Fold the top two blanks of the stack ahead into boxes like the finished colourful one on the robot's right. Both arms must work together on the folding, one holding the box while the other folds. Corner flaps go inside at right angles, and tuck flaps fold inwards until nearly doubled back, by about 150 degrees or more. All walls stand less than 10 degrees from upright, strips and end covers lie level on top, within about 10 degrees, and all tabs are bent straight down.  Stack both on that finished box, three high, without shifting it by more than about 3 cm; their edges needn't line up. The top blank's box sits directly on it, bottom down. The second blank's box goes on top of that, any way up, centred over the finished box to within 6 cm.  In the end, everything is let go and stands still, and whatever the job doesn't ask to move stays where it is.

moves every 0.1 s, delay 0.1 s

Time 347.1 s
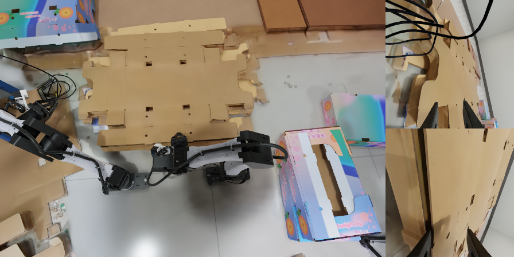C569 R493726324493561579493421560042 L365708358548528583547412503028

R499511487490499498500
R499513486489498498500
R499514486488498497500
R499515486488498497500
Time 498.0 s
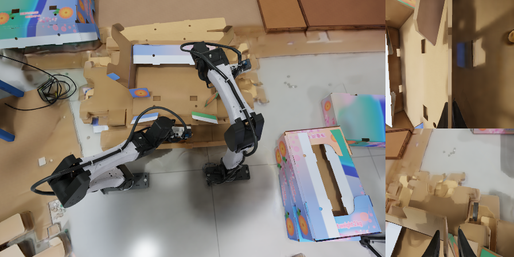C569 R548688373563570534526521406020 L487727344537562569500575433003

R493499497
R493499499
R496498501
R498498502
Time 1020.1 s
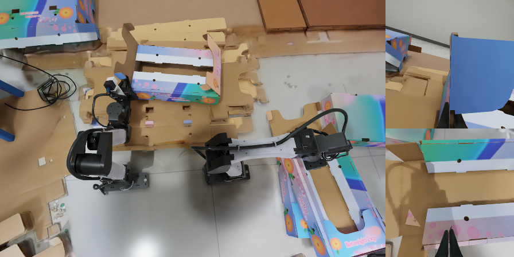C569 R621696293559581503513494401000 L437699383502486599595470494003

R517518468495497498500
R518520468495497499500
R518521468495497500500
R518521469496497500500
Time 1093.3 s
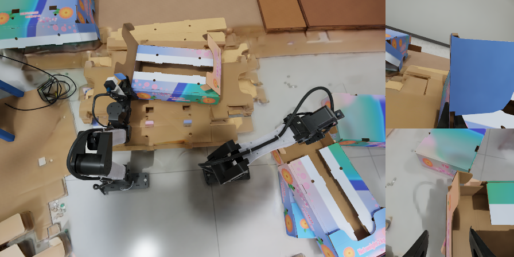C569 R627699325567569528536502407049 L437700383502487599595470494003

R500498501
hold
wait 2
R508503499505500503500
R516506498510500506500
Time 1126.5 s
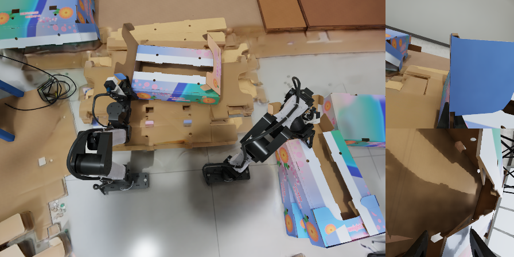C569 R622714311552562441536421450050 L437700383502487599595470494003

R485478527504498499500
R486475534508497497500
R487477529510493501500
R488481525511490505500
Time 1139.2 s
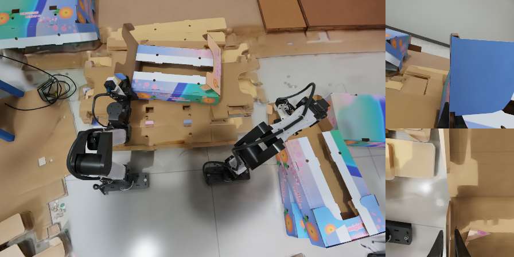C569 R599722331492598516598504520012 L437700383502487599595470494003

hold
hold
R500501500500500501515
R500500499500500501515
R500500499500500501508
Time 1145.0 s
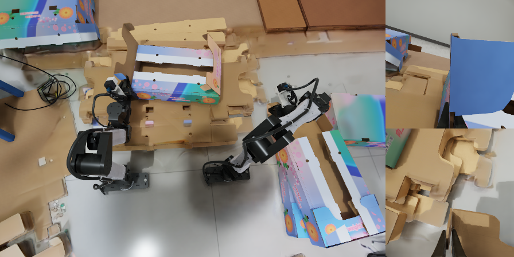C569 R592716353466580550592517535004 L437700383502487599595470494003

R501500500
hold
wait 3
R501500501501503497498
R500500500501505494498
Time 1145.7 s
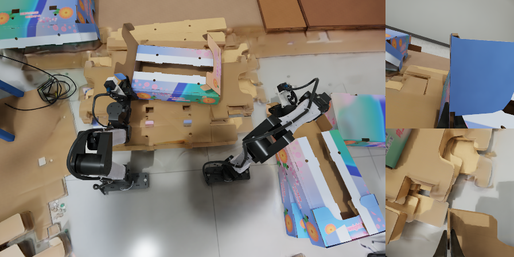C569 R592716353466580550592517535003 L437700383502487599595470494003

R498500499501507492498
R495498497501508491498
R495498497501508491498
R495499496501508491498
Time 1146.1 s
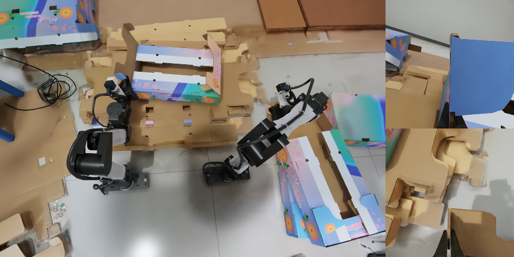C569 R593716354476581553595510529003 L437700383502487599595470494003

R496500496501508491498
R496501496501508491498
R496501497501508491498
R497501497501508490498
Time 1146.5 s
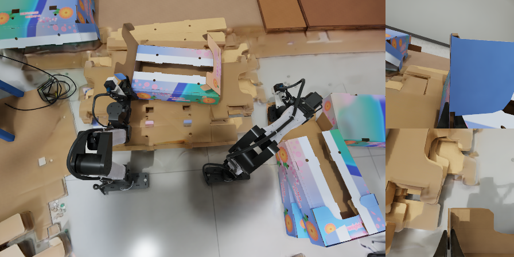C569 R592716354488582556598500521002 L437700383502487599595470494003

R497501496502509490498
R498501496502509490498
R498501496501506493498
R499501497500504496498
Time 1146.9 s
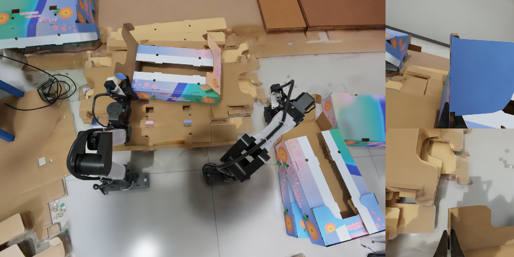C569 R591716354499581559599491514002 L437700383502487599595470494003

R501503497499500500498
R501503497498498502498
R502502497498496504498
R502500499499495505498
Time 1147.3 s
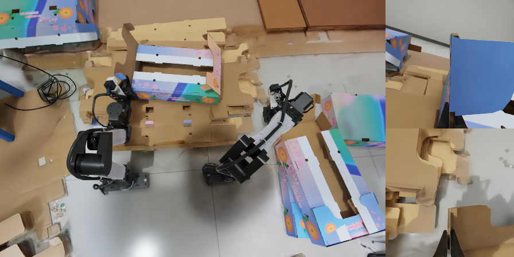C569 R590717354498582558598491515003 L437700383502487599595470494003

R504499499499495506498
R503499499499495506498
R503499499500497504514
R502499499501499502505
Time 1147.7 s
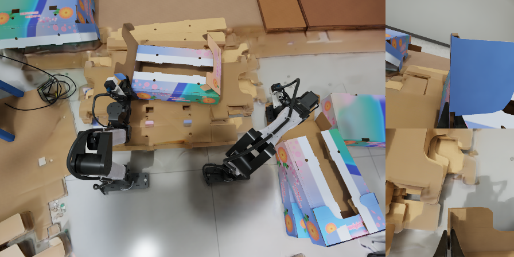C569 R591717354489582555598499521004 L437700383502487599595470494003

R502498498
R503498498
R503499498
R503500498
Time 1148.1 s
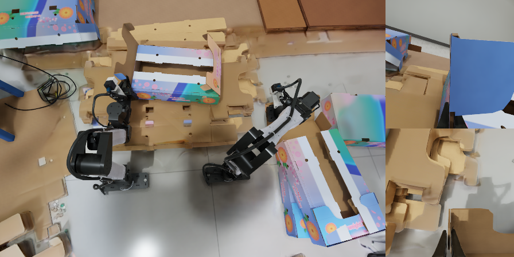C569 R591716354487582556597499523004 L437700383502487599595470494003

R502500498
R501500498
hold
hold
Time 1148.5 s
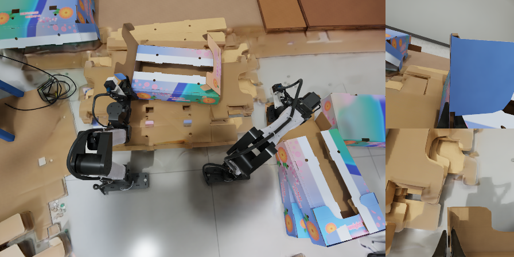C569 R591716353487582556598500522004 L437700383502487599595470494003

hold
hold
R500500500500500500509
R501500500500500499509
R501500500500500499505
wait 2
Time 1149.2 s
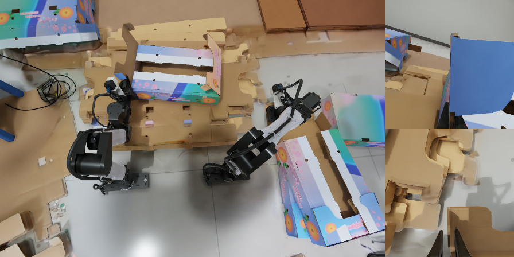C569 R591716353487582556598500522012 L437700383502487599595470494003

hold
R500500500500500500515
R500500500500500500515
R500500500500500500507
hold
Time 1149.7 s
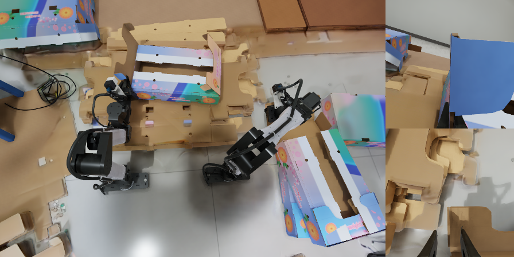C569 R591716353487582556598500522027 L437700383502487599595470494003

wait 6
R502488492
R504476483
R508466490500503496500
R509462501501506492500
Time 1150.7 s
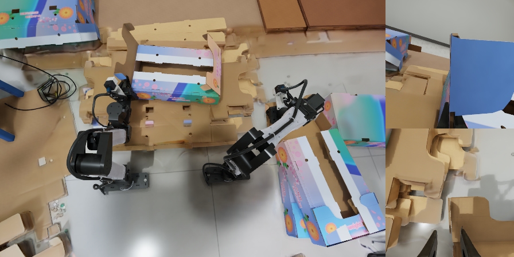C569 R592712350487583555598502519027 L437700383502487599595470494003

R508468514499510489500
R507475522496515489500
R509482526495518490505
R513487524494522490505
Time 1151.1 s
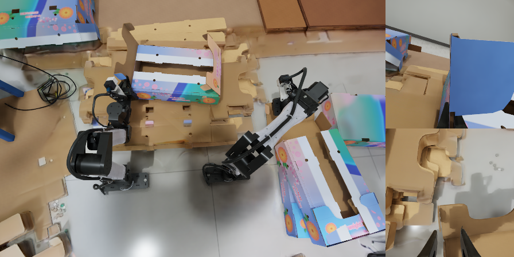C569 R595702355501583555599490513028 L437700383502487599595470494003

R518493519494524490500
R521499517493524490500
R523502512493524490500
R524501511494524488500
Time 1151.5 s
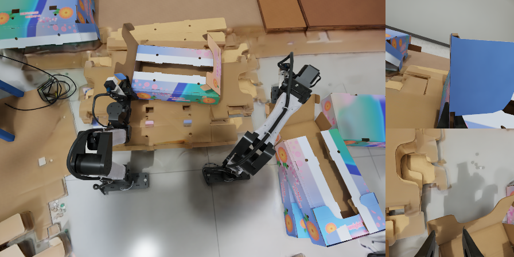C569 R598699363520585549598480496031 L437700383502487599595470494003

R525501509495524487500
R525500509495523487500
R525501508495523487500
R525501508495523486500
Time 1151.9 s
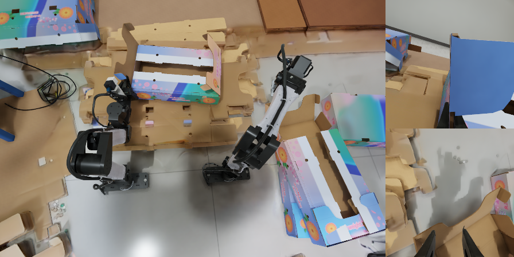C569 R604700367538584539592468479031 L437700383502487599595470494003

R525500508495522486505
R525498508496522485505
R525498508496522485500
R524497508496522485500
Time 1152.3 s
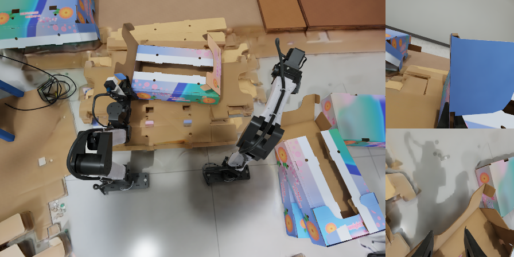C569 R610701371554581525583456464036 L437700383502487599595470494003

R523498507496522485500
R521500505495522485500
R520502503495522484500
R520503503496521484500
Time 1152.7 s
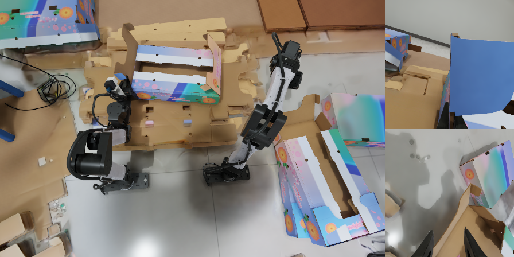C569 R617702375566574509568445452036 L437700383502487599595470494003

R519505500496521483500
R518506499496521483500
R517508498496521483500
R517509498496521483500
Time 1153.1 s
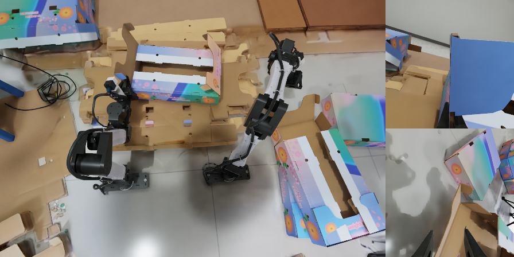C569 R622706376575566491551434445036 L437700383502487599595470494003

R517511497497520482500
R516512497498519482500
R512507497499514485500
R510505497500510487500
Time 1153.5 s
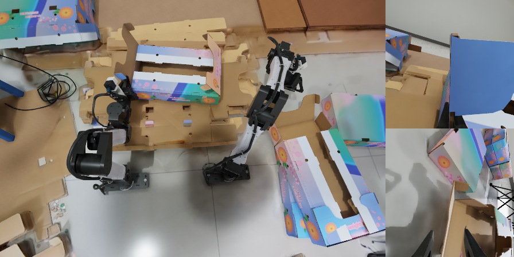C569 R627712374578556473533426441036 L437700383502487599595470494003

R509502496500507489500
R508503496499506490500
R507505496498505492500
R507507496497504493500
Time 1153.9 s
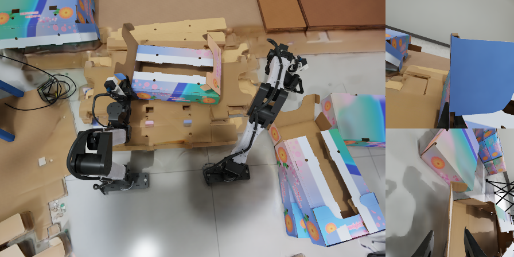C569 R628714374580551468523425438036 L437700383502487599595470494003

R507506495497504494500
R507506494497504494500
R507507494497504494500
R506505495497503495500
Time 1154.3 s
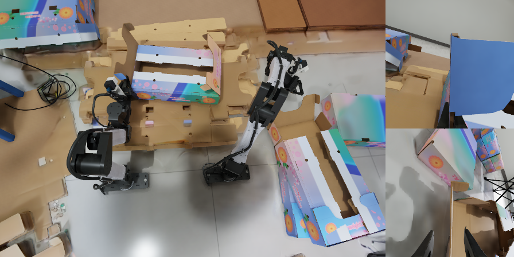C569 R630716374580549466519424437036 L437700383502487599595470494003

R504503496496502495500
R503502497496501496500
R503502497496501496500
R503502497496501496500
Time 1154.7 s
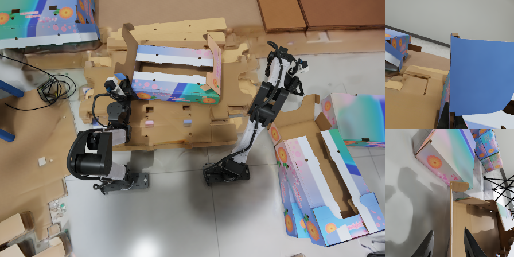C569 R630716373581548465517424437036 L437700383502487599595470494003

R503502497496501496500
R502502497497501497500
R501501498
hold
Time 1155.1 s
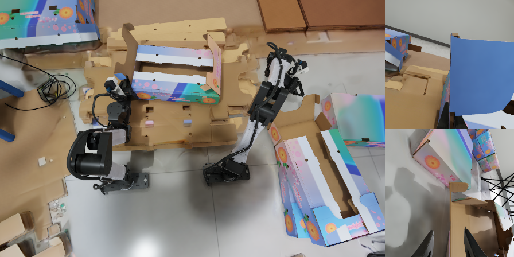C569 R631717373582545463515423439036 L437700383502487599595470494003

hold
hold
hold
hold
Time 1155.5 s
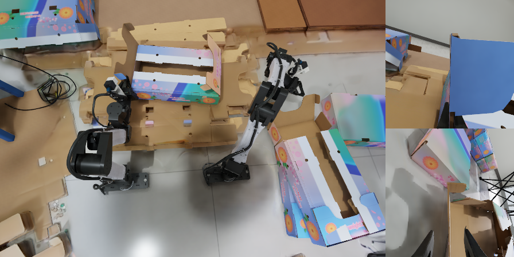C569 R631716373582543463513422439036 L437700383502487599595470494003

hold
R506505497
R512508495
R516510492
R517508491
R516506491498498502493
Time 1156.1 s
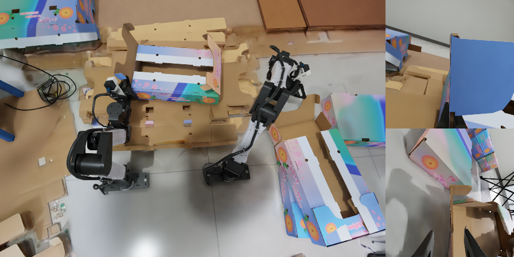C569 R635720371582543462512422438036 L437700383502487599595470494003

R516504492499498502493
R516501491499498502488
R516498492500498502491
R509495495500498502495
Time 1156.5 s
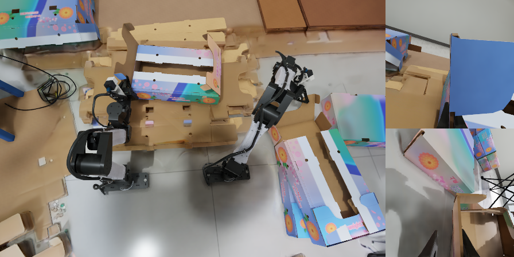C569 R641726368581543461512421439023 L437700383502487599595470494003

R503491498501497502500
R499489502502497501492
R498488502503498500492
R499486503504498500500
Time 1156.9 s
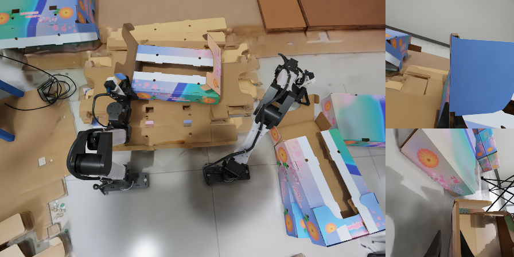C569 R643727366581543460514420442015 L437700383502487599595470494003

R499486503504498500500
R499486503504498499500
R499488502503499499500
R499493501
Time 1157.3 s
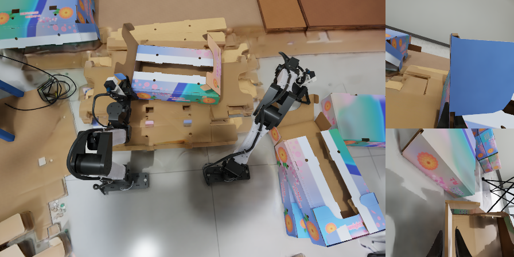C569 R643725367581544462515421440013 L437700383502487599595470494003

hold
hold
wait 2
R500501500500500500494
R500501500500500500494
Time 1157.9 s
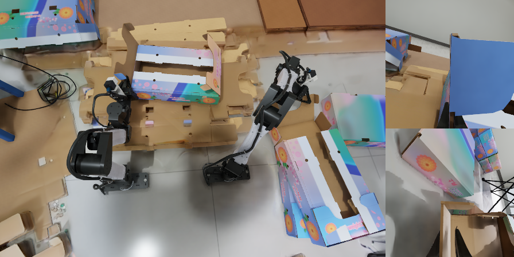C569 R643724367581545463515422439011 L437700383502487599595470494003

hold
hold
hold
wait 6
R500500500500500500495
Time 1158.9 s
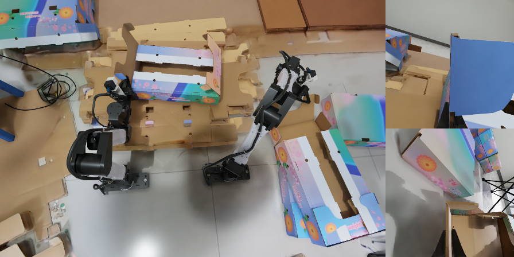C569 R643724367581545463515422439005 L437700383502487599595470494003

R500501500500500500495
hold
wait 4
R500497499502500500498
R500494498504500501498
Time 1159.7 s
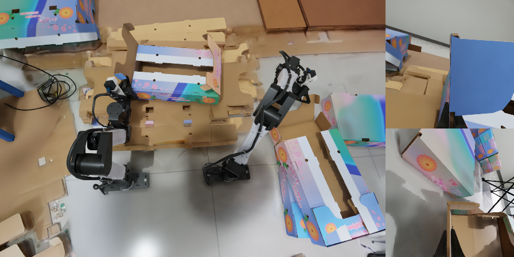C569 R643724367581545463515422439003 L437700383502487599595470494003

R500491497507500501498
R500487497509500502498
R501486496509500502498
R502486496510500502498
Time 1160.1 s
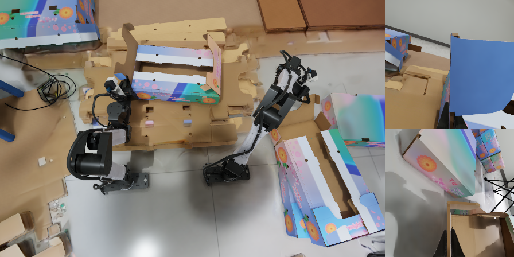C569 R643722366581547465516425436003 L437700383502487599595470494003

R502484494512500503498
R503480492515500503498
R503476490517500504498
R503476488518500504498
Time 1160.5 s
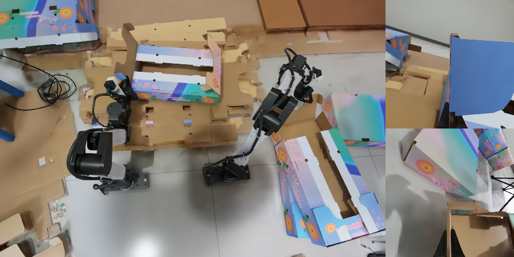C569 R643718365580553471518434427003 L437700383502487599595470494003

R503477487518500504498
R503480487518500505498
R503482486517500505498
R503483485517500505498
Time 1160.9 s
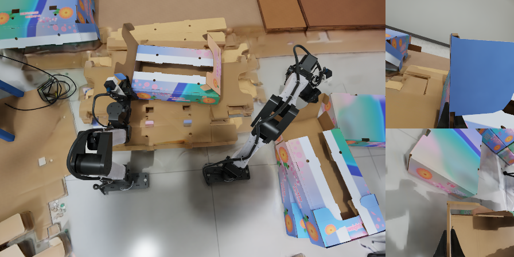C569 R644711361577561482520450416003 L437700383502487599595470494003

R502489489512500503498
R501495494507500502498
R501500497
R501501498
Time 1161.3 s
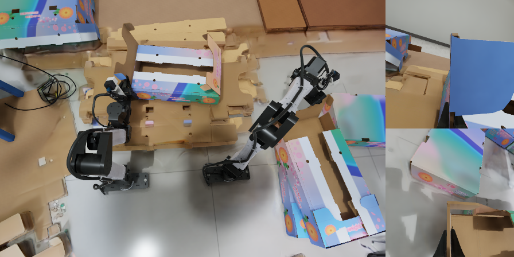C569 R644707358575565490522461411003 L437700383502487599595470494003

R501499498
R501499498
R501498498
R501498499
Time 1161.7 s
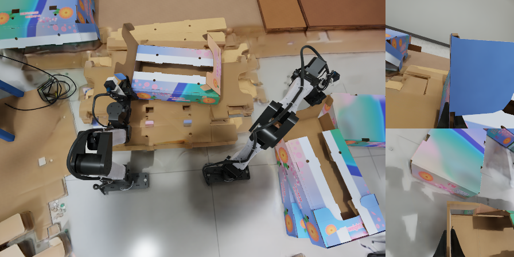C569 R645708358575566490522462410003 L437700383502487599595470494003

R501498499
R500498499
R500498499
R500498499
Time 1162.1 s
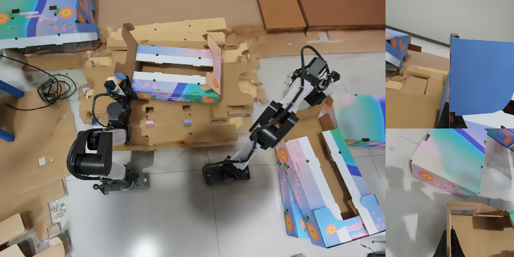C569 R645707358575566491522462410003 L437700383502487599595470494003

hold
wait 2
R501495494505500501498
R502489489510500502498
R503485485514500503498
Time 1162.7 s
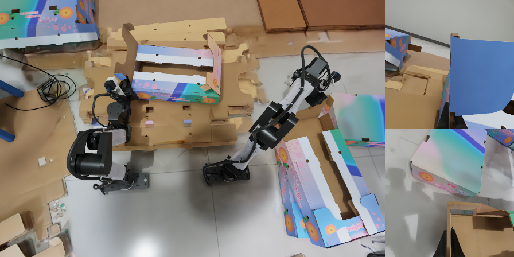C569 R645706357574566493522465409003 L437700383502487599595470494003

R503484484516500504498
R503489485516499505498
R502493487516498505498
R502494488516497505498
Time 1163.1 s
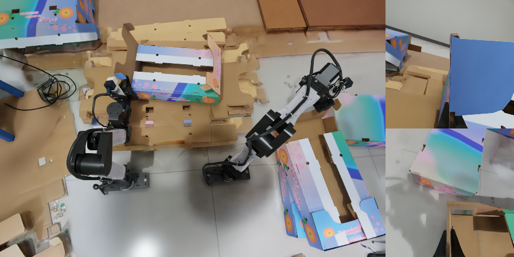C569 R646700350572569503521482404003 L437700383502487599595470494003

R501493488517497505498
R502493488517497505498
R501494488517497505498
R501496488517496505498
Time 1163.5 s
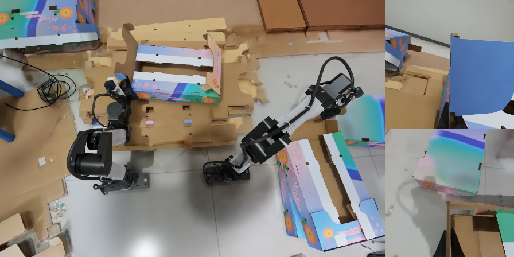C569 R648697344570570515521500402003 L437700383502487599595470494003

R501497488517496505498
R501498488517496505498
R501498488517496506498
R501500488518496506498
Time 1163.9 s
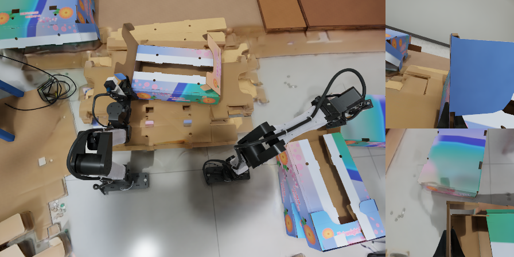C569 R650694337567569528520519404003 L437700383502487599595470494003

R501501489518495505498
R501502489518495505498
R500502490518495505498
R500502489518495505498
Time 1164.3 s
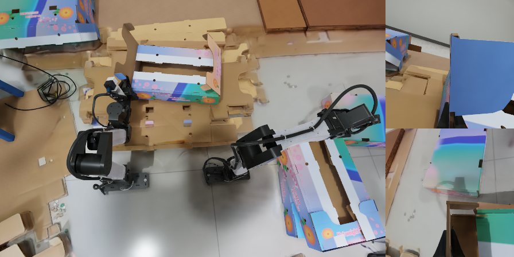C569 R651693329565565539518537409003 L437700383502487599595470494003

R500503489519495505498
R500504489519494505498
R500504490519494505498
R500505491519494505498
